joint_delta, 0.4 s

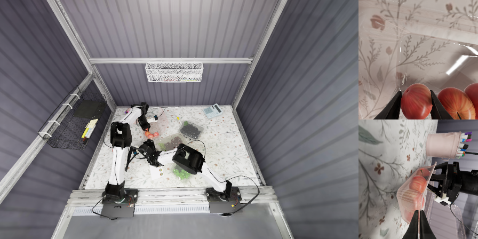R joints 65 137 86 24 45 -71, 351 176 60, 90 27 -34, 32 12 94, 4. L joints -10 142 125 -72 1 49, 480 222 29, 3 -1 -100, -85 -52 -2, 42. Camera -129 -41 889, 63 -1 -78, -2 -100 0

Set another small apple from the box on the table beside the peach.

R500500500500500500496 L500497500495498500488
